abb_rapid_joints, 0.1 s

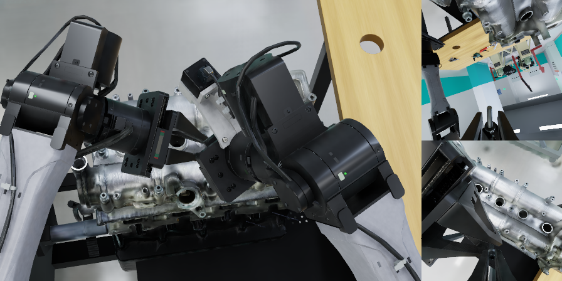R joints 34 94 126 -86 -4 -3, 288 -16 363, 43 39 -81, 64 -77 -3, 9. L joints -16 99 115 -83 56 -94, 298 1 343, -3 -85 -53, 92 -23 32, 19. Camera 0 2 987, 44 -2 -90, -1 -100 1
T_ROB_R: MoveAbsJ [34.5,93.7,125.7,-85.9,-4.0,-3.3], vmax, fine, tool0;
T_ROB_R: g_MoveTo 8.9;
T_ROB_L: MoveAbsJ [-15.8,99.3,114.7,-82.9,56.3,-93.9], vmax, fine, tool0;
T_ROB_L: g_MoveTo 19.4;

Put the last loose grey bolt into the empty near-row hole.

T_ROB_R: MoveAbsJ [34.3,93.6,125.3,-85.9,-3.7,-3.0], vmax, fine, tool0;
T_ROB_R: g_MoveTo 0.0;
T_ROB_L: MoveAbsJ [-13.9,97.5,113.4,-82.6,55.9,-94.1], vmax, fine, tool0;
T_ROB_L: g_MoveTo 20.3;
